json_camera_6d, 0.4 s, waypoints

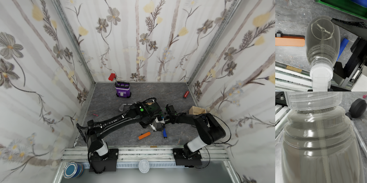R 123 270 824, -92 36 14, -25 -82 52, 94. L 78 214 706, 26 46 85, 79 -61 9, 14. Camera 897, 1 -63 -78
{"right": {"position": [0.123, 0.270, 0.824], "rotation": [-0.304, -0.446, -0.842, -0.245, -0.817, 0.521], "gripper": 0.094}, "left": {"position": [0.078, 0.214, 0.706], "rotation": [-0.555, -0.645, 0.525, 0.788, -0.609, 0.086], "gripper": 0.014}}

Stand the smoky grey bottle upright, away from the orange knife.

{"right": {"position": [0.120, 0.267, 0.819], "rotation": [-0.284, -0.440, -0.852, -0.251, -0.823, 0.509], "gripper": 0.094}, "left": {"position": [0.085, 0.208, 0.706], "rotation": [-0.557, -0.641, 0.528, 0.779, -0.623, 0.066], "gripper": 0.000}}
